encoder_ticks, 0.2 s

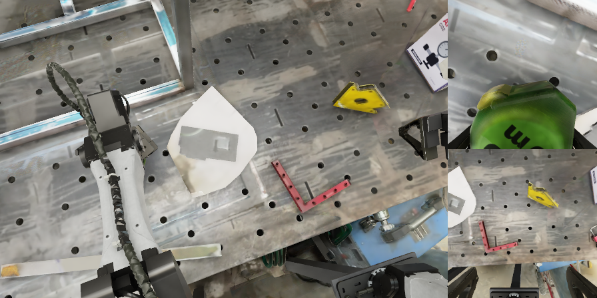R joints -13 77 97 -85 -6 -11, 270 -251 267, 43 1 -90, -1 -100 -2, 93. L joints 4 114 83 -46 -6 -21, 423 259 25, 23 12 -97, 44 -90 -1, 78. Camera 197 147 743, 25 -13 -96, -28 -96 6
1904,2928,3155,1078,1978,1928,93,2092,3342,2997,1526,1981,1805,78

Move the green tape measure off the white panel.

1904,2928,3155,1078,1978,1928,93,2098,3360,2960,1572,1987,1807,36
